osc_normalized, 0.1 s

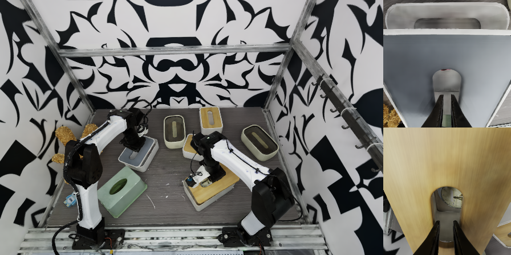R 203 -172 128, -7 -10 -99, 87 48 -11, 22. L 380 193 86, -1 1 -100, -37 -93 -1, 13. Camera -133 -87 888, 63 0 -77, -1 -100 -1

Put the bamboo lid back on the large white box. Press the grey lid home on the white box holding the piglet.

[0.002, 0.000, 0.003, 0.000, 0.000, 0.000, 0.36, -0.002, -0.002, 0.001, 0.000, 0.000, 0.000, 0.46]
